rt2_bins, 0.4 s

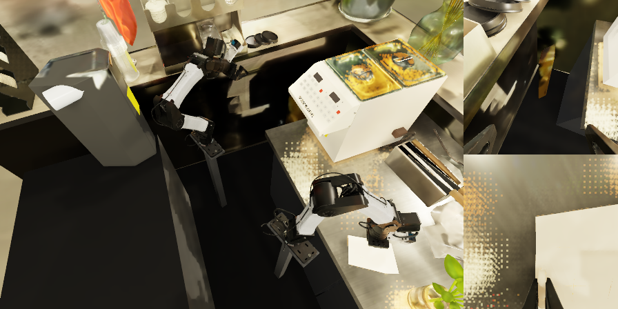R 235 -507 14, 11 -13 -99, -77 -64 0, 9. L 270 355 298, 82 -1 -58, 1 -100 3, 95. Camera -306 -462 1058, 28 49 -82, 80 -60 -8

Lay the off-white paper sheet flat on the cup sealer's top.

0 133 131 157 126 125 128 255 132 97 143 132 115 105 0
